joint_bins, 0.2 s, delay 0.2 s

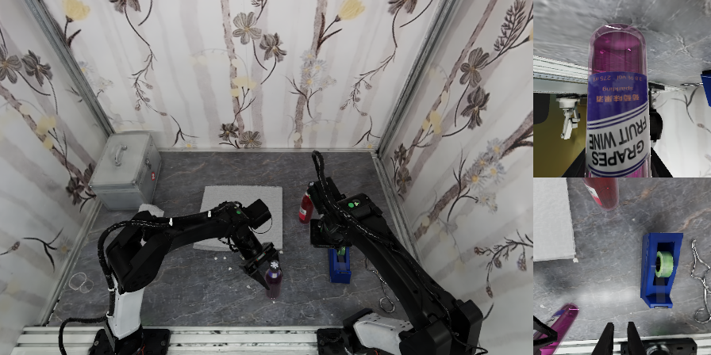R joints 24 71 69 -75 7 27, 221 -223 187, 24 -1 -97, -6 -100 0, 14. L joints -49 115 81 -50 59 -97, 143 -81 107, -62 -58 -53, 68 -73 0, 49. Camera -125 -56 883, 63 -1 -77, 0 -100 1

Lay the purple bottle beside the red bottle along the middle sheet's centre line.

128 128 128 128 128 128 38 131 118 142 107 125 135 94
